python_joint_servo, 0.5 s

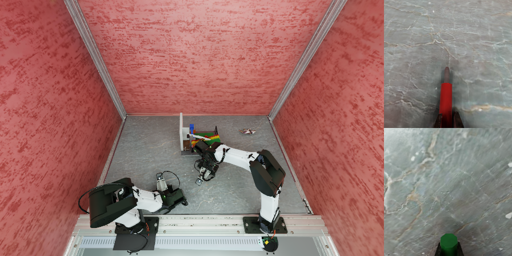R joints 45 112 78 -53 -4 -104, 253 -32 41, -1 10 -100, 51 86 8, 14. L joints -64 83 15 -10 -54 -75, 197 212 13, 78 25 -58, 30 -95 -1, 11. Camera -126 56 892, 64 -1 -77, 0 -100 1
right.servo_j([0.793, 1.954, 1.367, -0.919, -0.074, -1.816])
right.gripper.move(0.014)
left.servo_j([-1.115, 1.446, 0.262, -0.178, -0.941, -1.308])
left.gripper.move(0.011)

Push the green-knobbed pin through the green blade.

right.servo_j([0.808, 2.001, 1.329, -0.913, -0.057, -1.812])
right.gripper.move(0.000)
left.gripper.move(0.000)
